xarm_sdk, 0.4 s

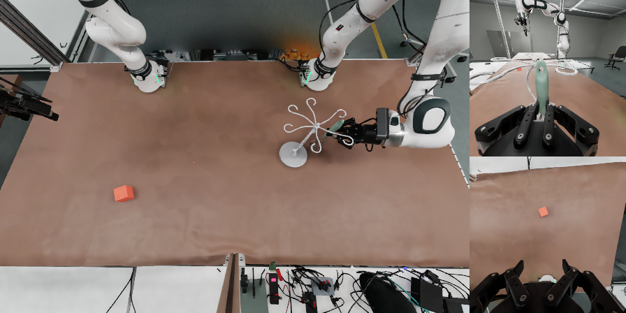R 531 -557 463, -10 3 -99, -4 -100 -3, 90. L 471 415 249, -23 -92 -32, -97 24 2, 17. Camera 823 30 933, -34 -2 -94, 0 100 -1
right.set_servo_cartesian([531.2, -557.0, 463.0, -178.3, 6.1, -2.2])
right.set_gripper_position(850)
left.set_servo_cartesian([471.3, 414.7, 249.2, 177.3, -71.3, -101.4])
left.set_gripper_position(161)

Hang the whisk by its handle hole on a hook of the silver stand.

left.set_servo_cartesian([460.4, 401.3, 248.5, 179.3, -70.5, -103.4])
left.set_gripper_position(0)
